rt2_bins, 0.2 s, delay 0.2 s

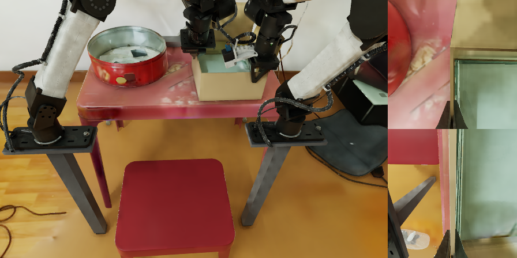R 159 -246 86, 2 7 -100, 100 2 2, 4. L 290 -79 86, 42 1 -91, 4 -100 0, 3. Camera -457 0 516, 69 -8 -72, -7 -100 4

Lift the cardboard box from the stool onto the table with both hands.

0 128 128 128 129 128 128 255 128 128 129 128 128 128 255
